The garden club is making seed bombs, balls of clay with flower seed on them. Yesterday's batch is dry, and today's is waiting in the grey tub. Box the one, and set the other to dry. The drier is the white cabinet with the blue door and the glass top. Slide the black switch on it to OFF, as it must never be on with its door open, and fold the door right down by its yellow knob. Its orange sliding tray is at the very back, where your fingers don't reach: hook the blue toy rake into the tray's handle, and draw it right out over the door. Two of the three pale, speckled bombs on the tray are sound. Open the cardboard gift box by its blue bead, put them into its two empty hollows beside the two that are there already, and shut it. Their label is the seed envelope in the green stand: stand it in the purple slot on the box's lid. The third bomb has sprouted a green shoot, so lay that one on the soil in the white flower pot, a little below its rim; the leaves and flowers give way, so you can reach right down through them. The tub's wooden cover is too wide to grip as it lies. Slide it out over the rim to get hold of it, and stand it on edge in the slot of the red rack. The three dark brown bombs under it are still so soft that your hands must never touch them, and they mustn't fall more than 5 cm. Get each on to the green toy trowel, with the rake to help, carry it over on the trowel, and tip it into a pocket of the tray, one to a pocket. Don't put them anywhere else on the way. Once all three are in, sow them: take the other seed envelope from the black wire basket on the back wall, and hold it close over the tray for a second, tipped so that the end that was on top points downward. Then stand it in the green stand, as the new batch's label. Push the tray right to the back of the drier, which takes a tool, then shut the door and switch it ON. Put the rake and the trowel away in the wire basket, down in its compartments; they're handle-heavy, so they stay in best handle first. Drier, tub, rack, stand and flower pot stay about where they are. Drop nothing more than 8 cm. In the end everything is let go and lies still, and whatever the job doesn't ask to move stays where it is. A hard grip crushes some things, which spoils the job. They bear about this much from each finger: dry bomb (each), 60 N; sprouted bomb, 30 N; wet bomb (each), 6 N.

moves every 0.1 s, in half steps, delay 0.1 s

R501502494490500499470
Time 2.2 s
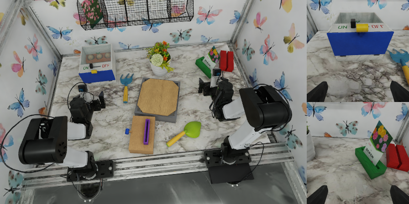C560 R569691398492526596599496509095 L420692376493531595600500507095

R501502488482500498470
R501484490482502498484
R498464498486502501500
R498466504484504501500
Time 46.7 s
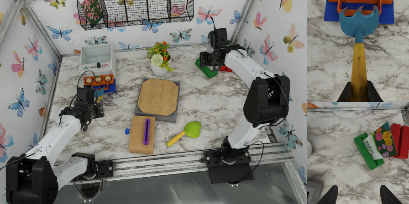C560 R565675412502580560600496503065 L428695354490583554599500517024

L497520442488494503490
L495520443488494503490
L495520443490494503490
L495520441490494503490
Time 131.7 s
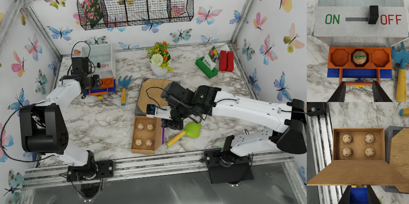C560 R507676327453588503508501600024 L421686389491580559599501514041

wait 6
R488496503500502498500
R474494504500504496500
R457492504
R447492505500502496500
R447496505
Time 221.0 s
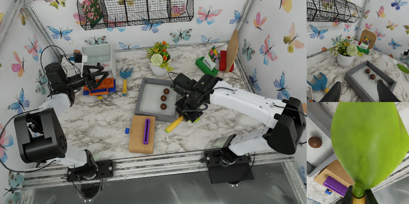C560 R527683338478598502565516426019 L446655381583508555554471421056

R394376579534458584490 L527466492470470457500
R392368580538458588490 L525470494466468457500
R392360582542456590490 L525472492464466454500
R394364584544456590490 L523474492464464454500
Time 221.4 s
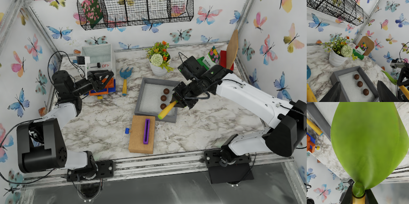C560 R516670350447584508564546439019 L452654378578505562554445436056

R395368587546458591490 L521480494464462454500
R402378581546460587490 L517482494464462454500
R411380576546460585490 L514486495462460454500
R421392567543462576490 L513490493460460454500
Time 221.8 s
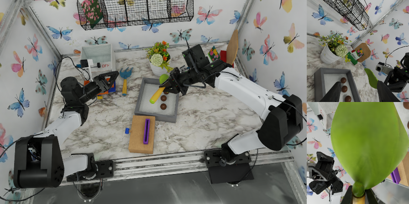C560 R504660363420559509550574455019 L458652375570502571548424455056

R432404560542466570490 L513494493458460454500
R441414551538468564490 L511498493458460456500
R450418544536470562490 L509500493460460456500
R456424538533472557490 L507502493460460458500
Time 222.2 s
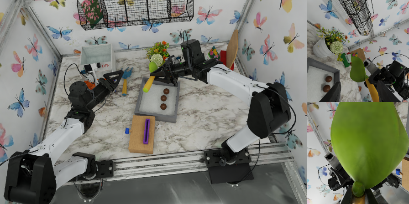C560 R494654373406535504532590469019 L465650372561504579535409477056

R463430533531474553490 L505502492462460458500
R467432527532476549490 L505498492462460456500
R472432523532478547490 L505488492464458456500
R475448526527480539490 L521466486472470459500
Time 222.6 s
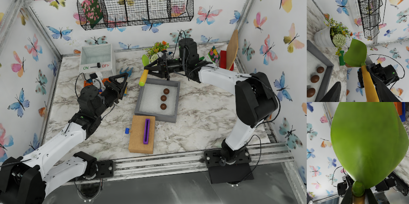C560 R488652380401515498515596477019 L471653368552511585520402501056

R477464528521482532490 L534446479481480462500
R486462519520486524490 L519452488490484473500
R495448510520490520490 L500466498496484482500
R502436500522492518490 L483476506499486490500
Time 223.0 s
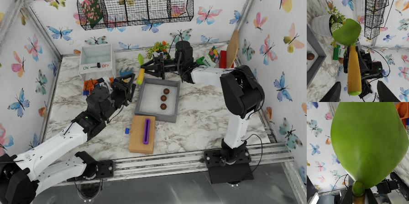C560 R484656384400507493508597477019 L478649364549514586505401513056

R504436498523494516490 L486478505503488492500
R504442500521494514490 L490474503505492494500
R504446500519494514490 L492472503507494495500
R504448500519494512490 L492472503507494495500
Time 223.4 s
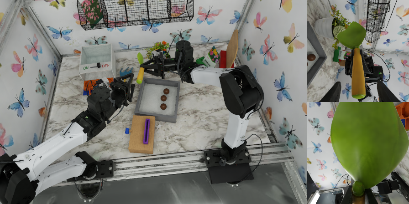C560 R484654384400505493506597478019 L477650365546515587504401516056

R504448500519494512490 L494470501507494495500
R504450500519496512490 L494470501507494495500
R504452500519496512490 L494470501507496495500
R504452500519496512490 L494470501509496495500
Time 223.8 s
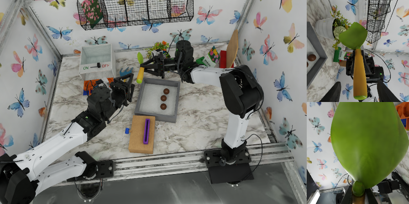C560 R484654384400504492506598479019 L477650365546516587504401516056

R504452500519496512490 L494468501509496493500
R504454500519496512490 L496468502509496493500
R504454500517496512490 L496468502509496495500
R504454500517496510490 L496468502509496495500
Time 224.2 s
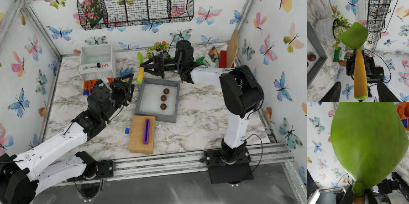C560 R484654384400504492505598479019 L477650365546516587504401516056

R504454500517496510490 L496468502509496495500
R504456500517496510490 L496468502509496495500
R504456500517496510490 L496468502509496495500
R504456500517496510490 L496470502509496495500
R504456500517496510490 L496474500507498495500
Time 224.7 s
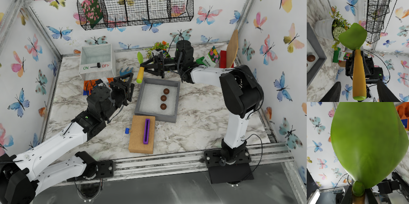C560 R484653384400504492505598479019 L476649365545515588503401515056

R504456500517496510490 L496482500504498496500
R504458500517496510490 L498488500
R504466498513496507490 L500490500
R502478496510498505490 L500492500
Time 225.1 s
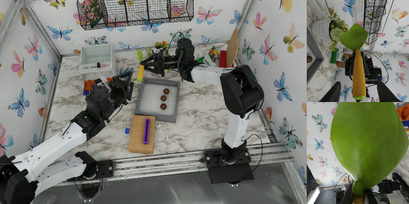C560 R484650385400502491503599483019 L476647365544513589502401514056

R502484496508498505490 L500492500
R502486496506500503490 L500492500
R502486496506500503490 L511486513505500494500
R502490498 L524480526507500491500
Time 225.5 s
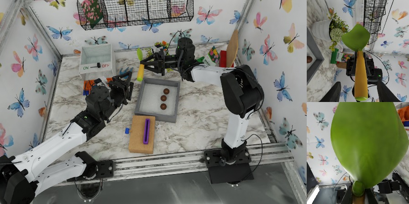C560 R484649385400501491502599485019 L476647365544513589502401514056

R502488498 L533484537507502491500
R502490498 L536494542505502492500
R502488498 L533496537505502494500
R502488498 L531492531505502494500
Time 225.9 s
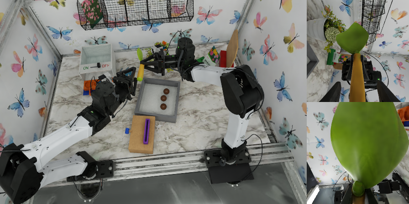C560 R484649385400501491502599485019 L480647371544511589500401512056

R502488498 L526492525505502494500
R502490498 L519492516
R502488498 L515498513500502498500
R502490498 L513504513
